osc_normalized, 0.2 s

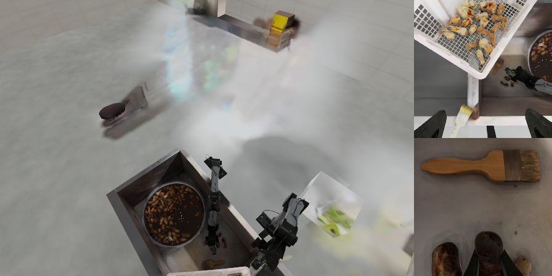R 356 102 -364, 31 38 -87, 86 -51 8, 21. L 275 345 312, 49 -1 -87, 1 -100 2, 92. Camera 532 257 1447, -37 -47 -80, -78 62 0

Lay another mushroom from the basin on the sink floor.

[-0.008, -0.013, -0.015, -0.003, 0.005, -0.001, 0.61, 0.000, 0.000, 0.000, 0.000, 0.000, 0.000, -1.00]
